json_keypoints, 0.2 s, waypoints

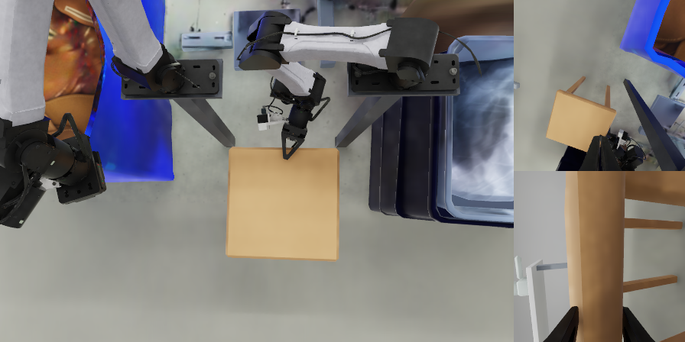R -108 -7 -329, -89 31 -32, 33 -2 -94, 40. L -208 342 83, -12 9 -99, 94 33 -8, 2. Camera -248 -2 711, 8 8 -99, 1 -100 -8
{"right": {"points": [-1.0, -44.7, -290.6, -118.1, -6.4, -300.8, -98.4, -7.6, -357.2]}, "left": {"points": [-193.8, 331.0, 202.0, -197.5, 345.6, 82.4, -218.6, 338.3, 84.2]}}

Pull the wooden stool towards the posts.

{"right": {"points": [33.1, -19.7, -279.3, -74.6, 21.2, -314.2, -66.4, 22.5, -332.3]}, "left": {"points": [-193.8, 331.0, 201.9, -197.6, 345.6, 82.3, -218.4, 338.3, 84.1]}}
